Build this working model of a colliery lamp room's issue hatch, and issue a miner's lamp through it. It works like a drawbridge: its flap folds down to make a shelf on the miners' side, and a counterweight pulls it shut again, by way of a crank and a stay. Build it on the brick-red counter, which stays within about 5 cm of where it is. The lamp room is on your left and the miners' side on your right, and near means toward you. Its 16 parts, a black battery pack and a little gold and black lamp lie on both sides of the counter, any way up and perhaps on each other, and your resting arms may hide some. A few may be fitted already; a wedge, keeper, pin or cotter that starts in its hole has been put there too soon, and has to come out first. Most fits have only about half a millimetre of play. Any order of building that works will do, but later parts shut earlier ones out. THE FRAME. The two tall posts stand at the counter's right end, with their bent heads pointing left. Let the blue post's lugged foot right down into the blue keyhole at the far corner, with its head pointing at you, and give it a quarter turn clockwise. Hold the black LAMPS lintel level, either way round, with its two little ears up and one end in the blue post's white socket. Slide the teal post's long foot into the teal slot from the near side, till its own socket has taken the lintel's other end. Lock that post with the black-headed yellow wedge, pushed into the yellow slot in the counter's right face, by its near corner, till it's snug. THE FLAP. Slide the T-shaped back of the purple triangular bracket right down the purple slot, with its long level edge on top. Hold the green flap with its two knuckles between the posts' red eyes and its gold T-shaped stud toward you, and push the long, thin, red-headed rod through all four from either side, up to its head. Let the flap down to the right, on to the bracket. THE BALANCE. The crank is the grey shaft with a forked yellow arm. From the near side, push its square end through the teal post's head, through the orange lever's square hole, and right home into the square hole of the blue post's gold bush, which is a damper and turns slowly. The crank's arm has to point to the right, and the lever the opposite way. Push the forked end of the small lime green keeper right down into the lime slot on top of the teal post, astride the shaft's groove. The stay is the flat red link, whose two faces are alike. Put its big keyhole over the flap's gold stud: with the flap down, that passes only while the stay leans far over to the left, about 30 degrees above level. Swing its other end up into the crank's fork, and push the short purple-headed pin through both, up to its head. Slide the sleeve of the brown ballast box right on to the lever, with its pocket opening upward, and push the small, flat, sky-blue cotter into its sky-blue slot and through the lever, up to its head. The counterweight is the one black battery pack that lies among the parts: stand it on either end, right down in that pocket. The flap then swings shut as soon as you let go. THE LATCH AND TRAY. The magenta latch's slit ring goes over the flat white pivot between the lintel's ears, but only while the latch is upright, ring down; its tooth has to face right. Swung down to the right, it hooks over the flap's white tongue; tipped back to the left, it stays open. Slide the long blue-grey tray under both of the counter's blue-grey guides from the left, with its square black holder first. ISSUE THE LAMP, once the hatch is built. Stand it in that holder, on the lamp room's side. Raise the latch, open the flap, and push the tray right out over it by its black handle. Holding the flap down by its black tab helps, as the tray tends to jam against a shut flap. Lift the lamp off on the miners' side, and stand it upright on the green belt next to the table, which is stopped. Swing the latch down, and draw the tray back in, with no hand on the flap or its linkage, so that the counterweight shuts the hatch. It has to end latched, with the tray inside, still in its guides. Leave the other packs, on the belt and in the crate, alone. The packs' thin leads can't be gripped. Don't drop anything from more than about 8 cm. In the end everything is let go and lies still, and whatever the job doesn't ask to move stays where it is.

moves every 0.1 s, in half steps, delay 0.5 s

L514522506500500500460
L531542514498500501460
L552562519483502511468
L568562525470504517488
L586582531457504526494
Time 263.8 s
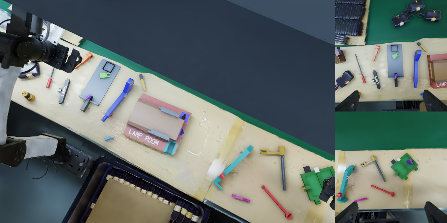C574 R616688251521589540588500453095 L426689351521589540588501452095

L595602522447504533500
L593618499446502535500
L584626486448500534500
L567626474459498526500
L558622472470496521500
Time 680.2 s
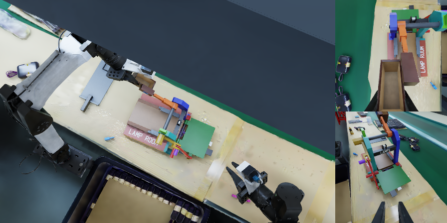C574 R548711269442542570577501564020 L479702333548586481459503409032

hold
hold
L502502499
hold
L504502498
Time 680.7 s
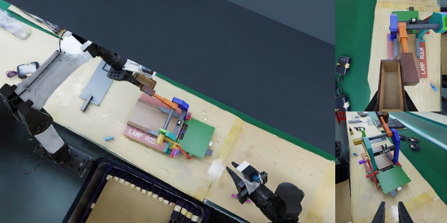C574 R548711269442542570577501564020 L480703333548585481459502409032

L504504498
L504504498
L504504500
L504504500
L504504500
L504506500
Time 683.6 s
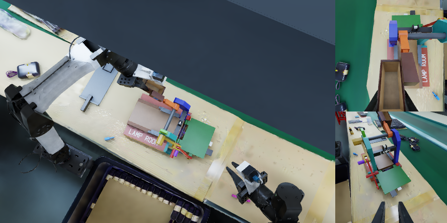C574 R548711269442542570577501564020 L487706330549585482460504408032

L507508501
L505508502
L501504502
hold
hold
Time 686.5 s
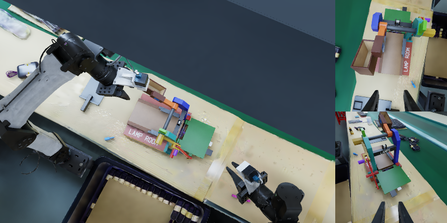C574 R548711269442542570577501564020 L467698315542590486477496403038

L450634489515460513500
L473620504516468506500
L489606514517476498500
L502580523516484492500
L508566525517490489500
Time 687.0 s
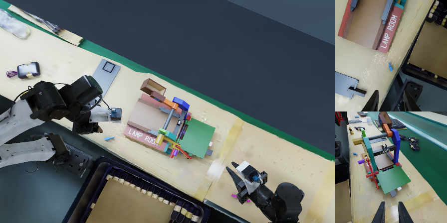C574 R548711269442542570577501564020 L445721297528596493500493400038

L512550525515494490500
L511546523516496492500
L509526522514496493500
L508510521514496493500
L507498519513496496500
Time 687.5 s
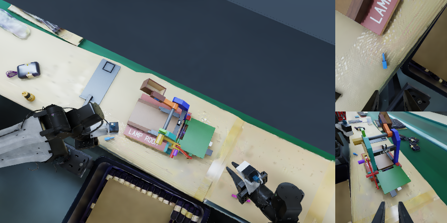C574 R548711269442542570577501564020 L440745294523597497512494401038

L502498517513496498500
L496498515511498499500
L496498515511498499500
L495500512509498500500
L495500509507500501500
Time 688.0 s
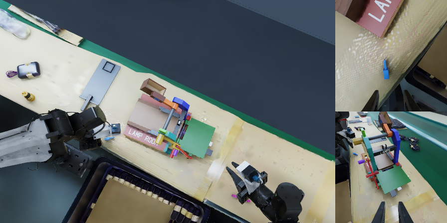C574 R548711269442542570577501564020 L441750295526597499513496401038

L495502504
hold
hold
hold
hold
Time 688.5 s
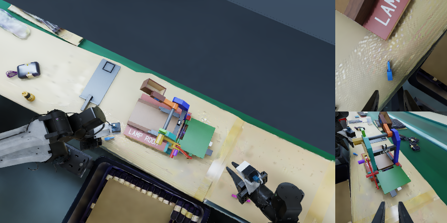C574 R548711269442542570577501564020 L441750296526596504514500401038

L505510497497492499500
L508522498496482500500
L511532499496482500500
L513532505498484496500
L516528506499490498500
L517524507501494497500
L517518507
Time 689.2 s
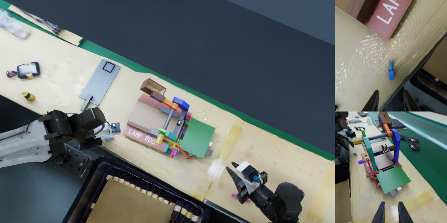C574 R548711269442542570577501564020 L441751296526596505516500401038

L514518506
L512512505
L511510504
L508506503
L505504502
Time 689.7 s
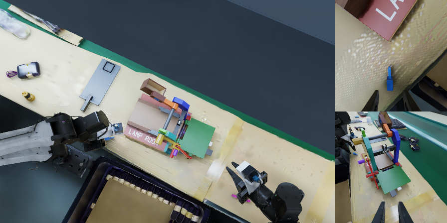C574 R548711269442542570577501564020 L442757296526597505521499402038

L503502501
hold
hold
hold
hold
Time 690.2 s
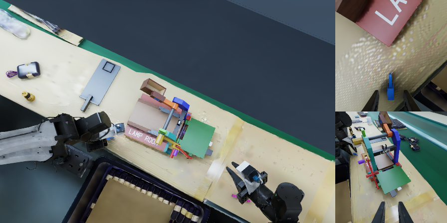C574 R548711269442542570577501564020 L444759297527596506521500402038

hold
hold
L500500500500500500462
L500500500500500500462
L500500500500500500484
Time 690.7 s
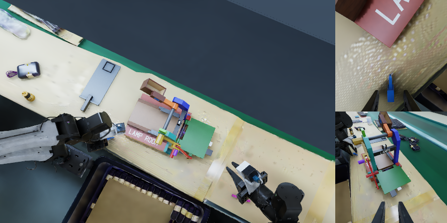C574 R548711269442542570577501564020 L444760297526596505522500402038

L500500500500500500493
L500500500500500500493
L500500500500500500493
hold
hold
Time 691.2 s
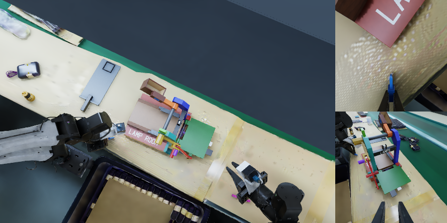C574 R548711269442542570577501564020 L444760297526596505522500402008

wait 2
L500476500
L500452500
L502422499
L504404500
L504390500498498501493
L497382499495498504493
L509368500481484494493
L519360502466472485493
L534372501453462476493
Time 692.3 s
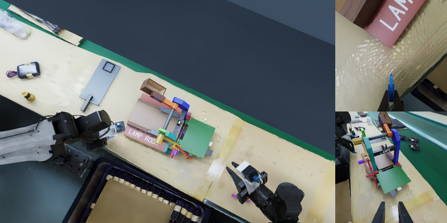C574 R548711269442542570577501564020 L445751297528596506522500402008

L549380496444460472493
L564400491439458467493
L577408494437456462493
L586420498437454457493
L597422506440452454493
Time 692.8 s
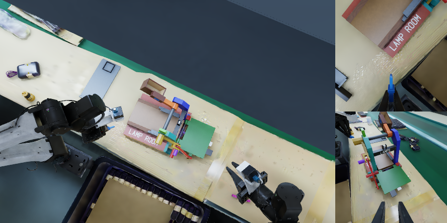C574 R548711269442542570577501564020 L451724301538593504534490406008

L604432512442452450493
L608436516443452448493
L597448517449454449493
L587460518451458455493
L570464515460464459493
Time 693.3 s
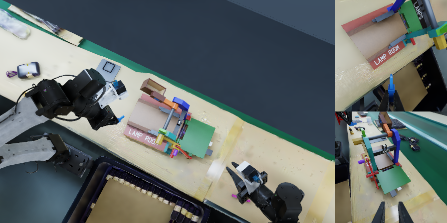C574 R548711269442542570577501564020 L464711302555582487553453430008

L560460513467470460493
L549460509475476463493
L542458508481480465493
L540466509488486470493
L538476510492490475493
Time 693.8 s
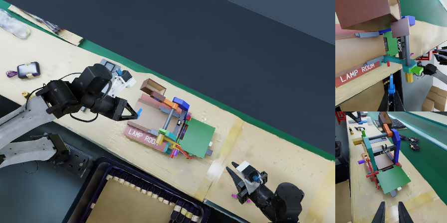C574 R548711269442542570577501564020 L479708306576564485557425467008

L534478524498494481493
L531482536502496486493
L522482532504498489493
L515474522505500488493
L512464510506502486493
